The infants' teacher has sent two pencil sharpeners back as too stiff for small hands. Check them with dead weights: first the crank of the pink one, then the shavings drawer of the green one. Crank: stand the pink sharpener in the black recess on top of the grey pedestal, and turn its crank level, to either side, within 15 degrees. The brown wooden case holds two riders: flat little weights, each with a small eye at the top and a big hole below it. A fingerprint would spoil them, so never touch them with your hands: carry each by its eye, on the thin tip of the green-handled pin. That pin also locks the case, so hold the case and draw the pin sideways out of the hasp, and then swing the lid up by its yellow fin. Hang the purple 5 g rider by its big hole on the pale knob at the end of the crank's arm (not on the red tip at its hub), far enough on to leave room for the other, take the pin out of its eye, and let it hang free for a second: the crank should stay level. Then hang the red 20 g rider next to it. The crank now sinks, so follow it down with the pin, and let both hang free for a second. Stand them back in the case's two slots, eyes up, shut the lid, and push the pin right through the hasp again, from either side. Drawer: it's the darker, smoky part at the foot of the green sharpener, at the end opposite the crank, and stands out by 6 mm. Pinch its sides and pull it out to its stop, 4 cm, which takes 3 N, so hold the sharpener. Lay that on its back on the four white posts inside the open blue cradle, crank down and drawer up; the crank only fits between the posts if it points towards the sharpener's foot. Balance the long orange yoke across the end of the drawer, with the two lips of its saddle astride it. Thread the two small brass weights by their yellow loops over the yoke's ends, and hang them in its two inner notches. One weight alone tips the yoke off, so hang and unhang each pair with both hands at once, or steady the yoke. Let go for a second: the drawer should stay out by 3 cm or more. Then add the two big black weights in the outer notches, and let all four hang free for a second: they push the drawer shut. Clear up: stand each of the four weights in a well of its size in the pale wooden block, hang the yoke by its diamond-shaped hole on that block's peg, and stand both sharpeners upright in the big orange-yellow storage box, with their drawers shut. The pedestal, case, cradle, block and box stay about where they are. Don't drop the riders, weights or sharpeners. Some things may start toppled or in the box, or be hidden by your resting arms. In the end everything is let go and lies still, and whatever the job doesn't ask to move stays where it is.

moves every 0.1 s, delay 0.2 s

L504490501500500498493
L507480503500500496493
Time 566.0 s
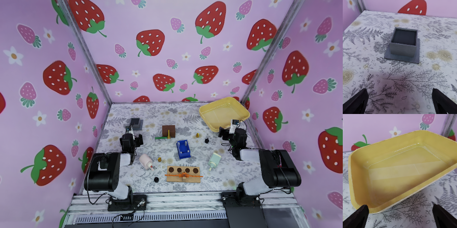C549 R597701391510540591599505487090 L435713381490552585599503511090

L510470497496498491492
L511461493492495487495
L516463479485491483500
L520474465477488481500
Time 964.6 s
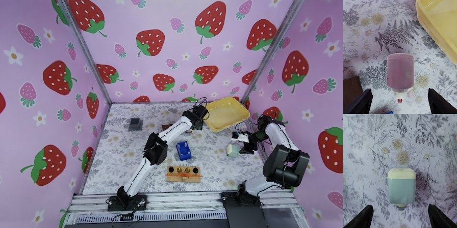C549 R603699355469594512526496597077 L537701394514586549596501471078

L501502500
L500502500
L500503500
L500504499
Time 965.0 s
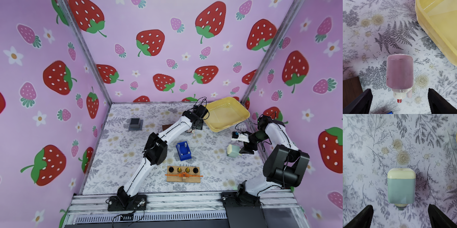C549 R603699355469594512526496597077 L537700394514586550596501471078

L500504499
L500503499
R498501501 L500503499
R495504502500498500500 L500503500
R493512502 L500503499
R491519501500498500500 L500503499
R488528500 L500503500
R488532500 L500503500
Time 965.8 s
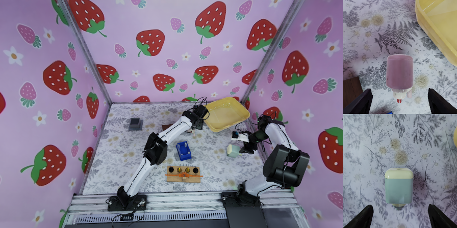C549 R603700356470594514525494597077 L537700394514586550596501471078

R490531502 L500503500
R491530503 L500503500
R493527503 L500503500
R494524502499502501500 L500503500
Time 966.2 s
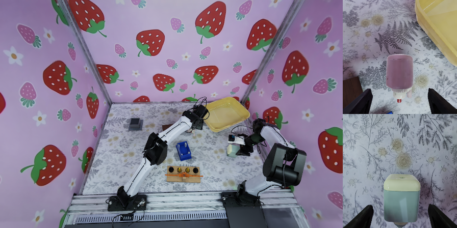C549 R600708356470594513523494597077 L537700394514586550596501471078

R496518501
R495514499
R495510498
R494509497
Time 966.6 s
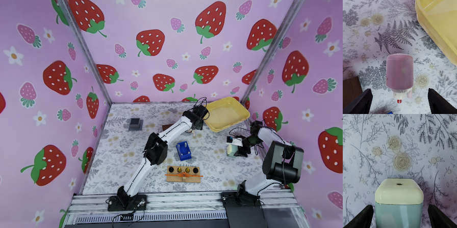C549 R600713357470594514524493597077 L537701394514586549596501471078

R494508496497501502493
R494508495497501502493
R493508494497501502486
R493508494497501502486
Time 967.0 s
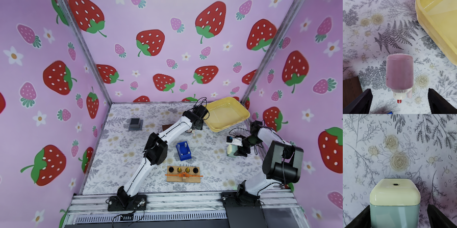C549 R600714358471594516524492597073 L537701394514586549596501471078

R494506496497501501486
R497503499498500501486
R498501499499500500486
R499501499499500500493
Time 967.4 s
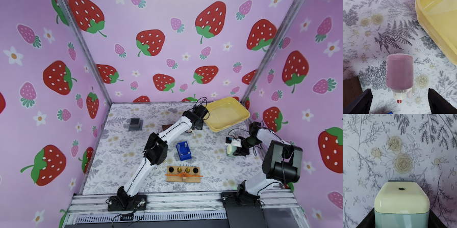C549 R599715356470594514525494597055 L537701394514586549596501471078

R499501499499500500493
R499501499499500500493
hold
hold
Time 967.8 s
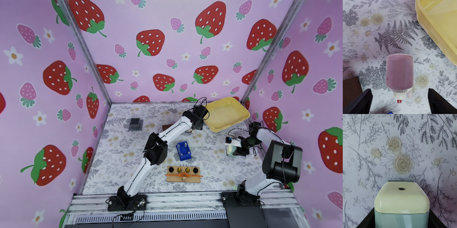C549 R599715356470594514526494596055 L537701394514586549596501471078

hold
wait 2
R502488500501500500490
R503475500503502499490
R504462493502505499490
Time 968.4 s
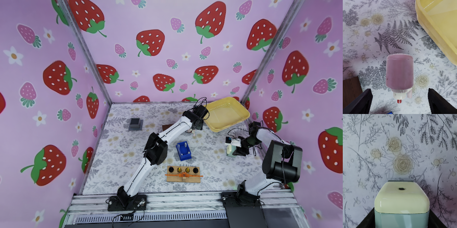C549 R599715356470594514526494596055 L537701394514586549596501471078

R506450488502509499490
R505435480503514499490
R503428472502518499490
R497423472502520499490
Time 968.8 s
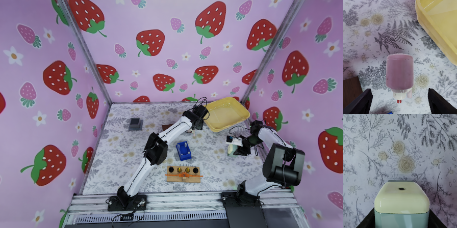C549 R598708354470594513529496596055 L537701394514586549596501471078

R492420476502521499490
R490428496500523500490
R489437514498525500490
R488451537499525501490
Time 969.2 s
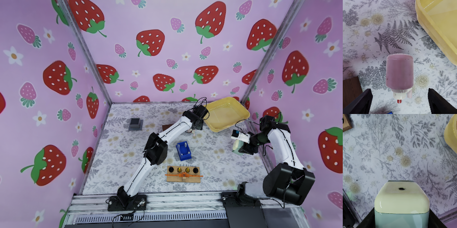C549 R598686349474594522546492589055 L537701394514586549596501471078

R490460553501526500490
R491474565503527500490
R492481573505528499490
R495491576506528499490
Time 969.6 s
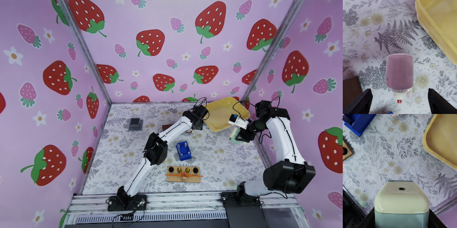C549 R592672361477594523561496579055 L537701394514586549596501471078

R497496581508528499490
R500503582509528499490
R501506583510527499490
R502510582510527499490
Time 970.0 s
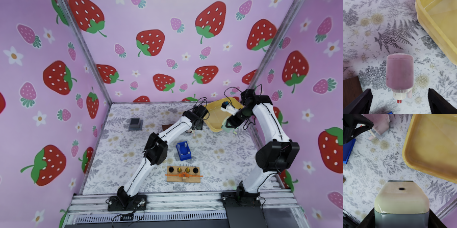C549 R587676383482596524578499563055 L537701394514586549596501471078

R503513581511526498490
R505515578511525498490
R506516574512523498490
R507514566512520498490
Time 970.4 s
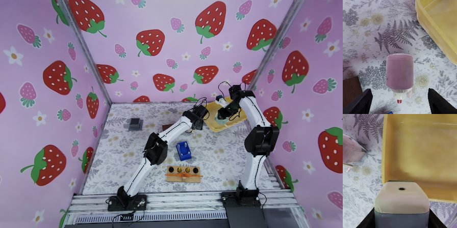C549 R585688405489596525590499544055 L537701394514586549596501471078

R508512558513517498490
R508513541511513499490
R507515529508509499490
R507510520508506499490
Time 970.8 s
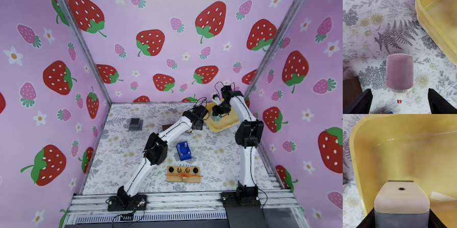C549 R584701420494596527596498528055 L537701394514586549596501471078

R507508516508504498490
R507502514508503498490
R507493516509502498490
R507483519511502498490
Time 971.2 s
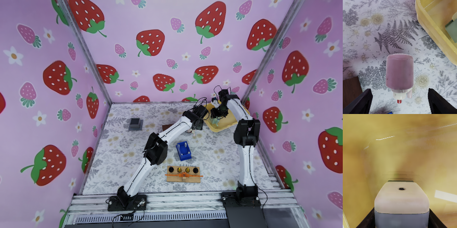C549 R584712421495597524597499523055 L537701394514586549596501471078

R508482518510502498490
R508483515509502498490
R508483514509502497490
R508483515509502497490
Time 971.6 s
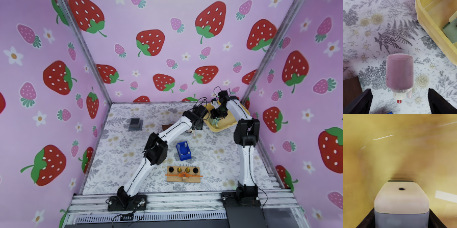C549 R584713422495597525597499523055 L537701394514586549596501471078

R508482514509501498490
R506482513508501498490
R505483510507501499490
R505484507505501499490
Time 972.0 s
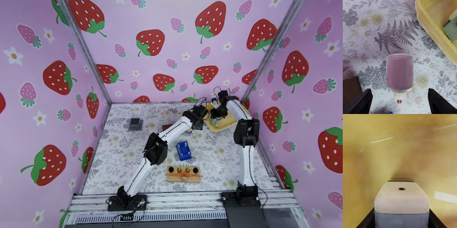C549 R585713423496596527597497522055 L537701394514586549596501471078

R504485505504500500490
R502486503503500500490
R500486503503500500490
R501488502
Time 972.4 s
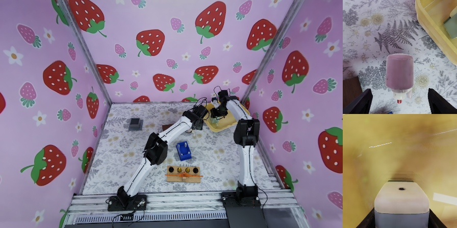C549 R585712425497595530597496522055 L537701394514586549596501471078

R501493501
R500500499
R500504498
R500505497
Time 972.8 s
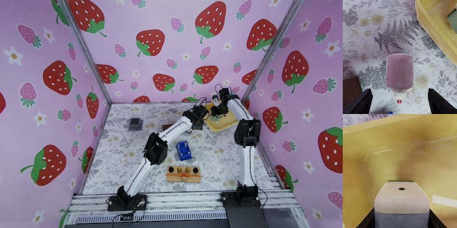C549 R585708426497594534597495522055 L537701394514586549596501471078

R500505497
R500505498
R500505499
R500504499
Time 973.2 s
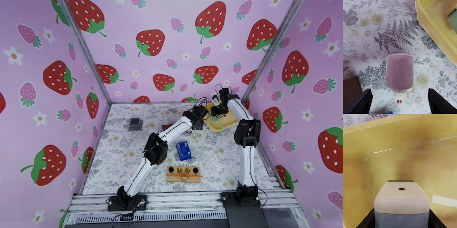C549 R585708426497594533597495522055 L537701394514586549596501471078

R500504499
R500504499
R500504499
R500504500
R500505500
R500508500
R501511500
R500515500
R500516500
R501515502
R500512503
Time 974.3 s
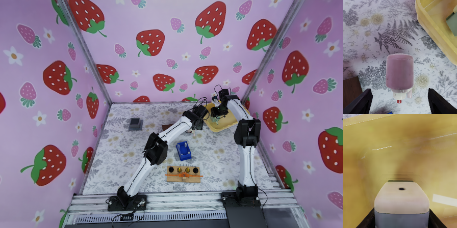C549 R585710425497595532597495522055 L537701394514586549596501471078

R501508504
R501507504
R501505503
R501504502
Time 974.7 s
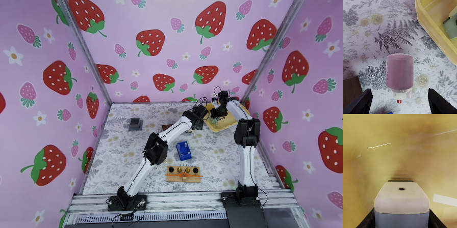C549 R585713425497595531597495522055 L537701394514586549596501471078

R501503502501500500523
R501503501501500500523
R501503501500500500516
R501503499
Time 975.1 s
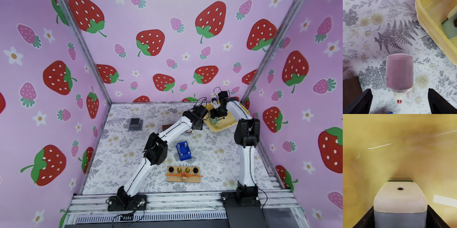C549 R585714426497595532597495522069 L537701394514586549596501471078

R501503498
R501503498
R501503498
R501503498
R500503498
R500502499
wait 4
R501493501501500500500 L488502504
R502485502502500500500 L476505509499499500500
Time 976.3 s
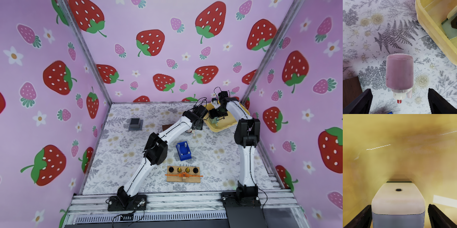C549 R586714426497595533598495522077 L537701394514586549596501471078

R506474500503501500500 L461496513502501497500
R510462499504502500500 L452472521508502493500
R502452494504501500500 L442454528515504489500
R492442490505501500500 L439450534519506487500
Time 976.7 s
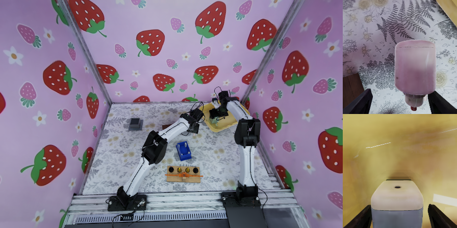C549 R586713425498595531598495521077 L528711393510590543596503471078

R478445483506503500500 L438461535522508488500
R469454477506506500500 L436475534523509491500
R452467471507511500500 L446485531523510493500
R442476471508515501500 L457485530524511494500
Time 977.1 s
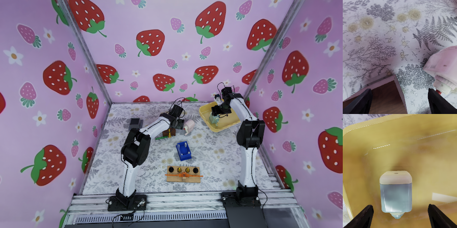C549 R586701422499594534598494519077 L504706400518584552596498471078

R436483473511519501500 L482474527523512495500
R434485477515522502500 L495470522521510497500
R436490479517525502500 L504471516515508498500
R439494481518527502500 L507473510512506498500
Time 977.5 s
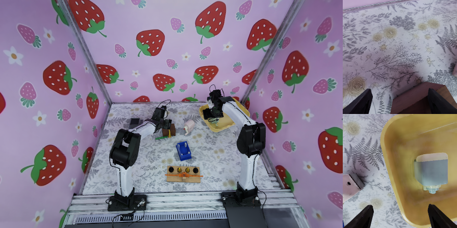C549 R567696409503593536599493510077 L488708407525574562594498465078

R447503485517526502500 L506475507509504498500
R455510487515525502500 L505477505507503498500
R471506493514522503500 L504479504506502498500
R483501499512518503500 L503479504506502498500
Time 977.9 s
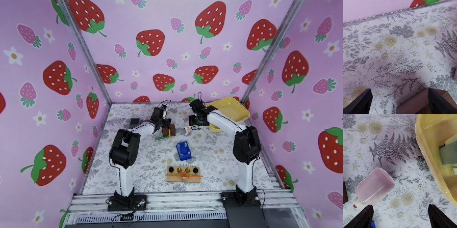C549 R545698399511589545599492493077 L488707409527570566592501461078

R494502503508514502500 L503480503506502498500
R499502505506509501500 L502484503505501499500
R500503504504506500500 L502491501
R499504503503504499500 L500500500
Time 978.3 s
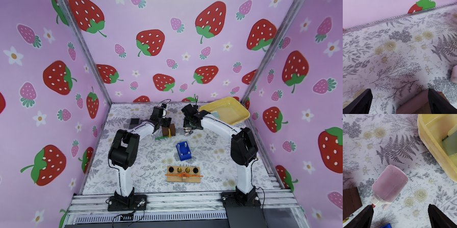C549 R539698396515585551598496479077 L489703410529567568592501460078

R499505502502503499500 L499504499
R499505502502502499500 L499504499
R498505501 L499504499
R498504500 L499504500
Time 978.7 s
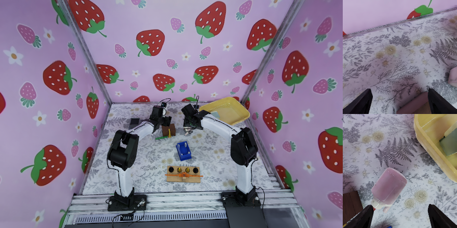C549 R539698397516584552597497475077 L489701411530565570591502460078

R498502500 L499504500
L499503500
L499503500
L499503500
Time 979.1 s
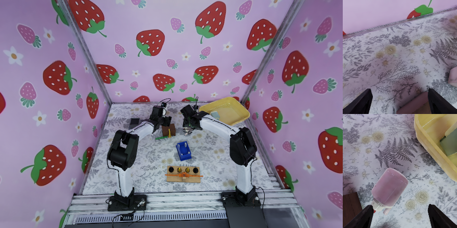C549 R539699397517583553597496475077 L489701410530565570591502460078

L499503499
R510491500502502501500 L512495498499503500500
R520482499504505502500 L524486497500506500500
R532482491504507502500 L537492493497511502500
R540477485505509503500 L545498490494514504500
R550476480505510504500 L553503484492518505500
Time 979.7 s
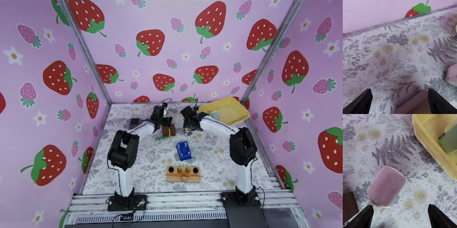C549 R541701396519584551596495474077 L492700409531566568590502457078

R553479476505511504500 L558509478489520506500
R550485476504511503500 L561514474489522507500
R543490477504509502500 L563515473489522507500
R528496484502506501500 L553517475491520506500
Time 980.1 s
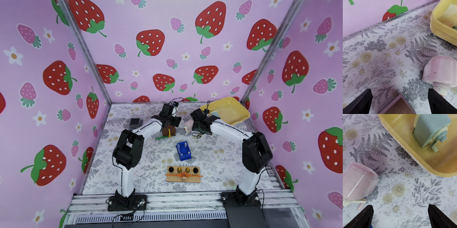C549 R556699387523584550593495465077 L509697406540570560582503442078

R517501489501504500500 L543518478491518506500
R508497497 L524516484493513504500
R505494500502502501500 L513511490495509503500
R504490502503501502500 L504508495496505502500
